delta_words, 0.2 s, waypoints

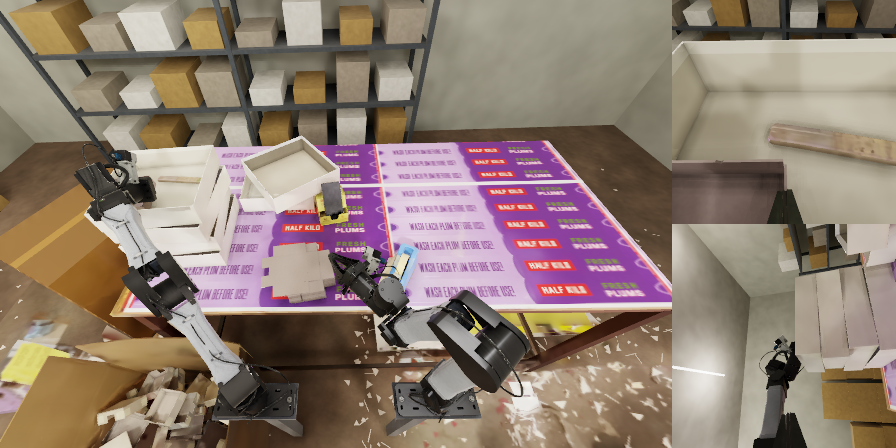R -22 625 418, -70 -19 69, -25 97 1, 0. L -591 565 657, -12 41 90, 99 2 13, 1. Camera 860, -2 76 65, 100 2 0

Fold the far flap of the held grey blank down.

R right 0 tipaway 0 L right 1 near 1 cw 1 tipright 1 open 15
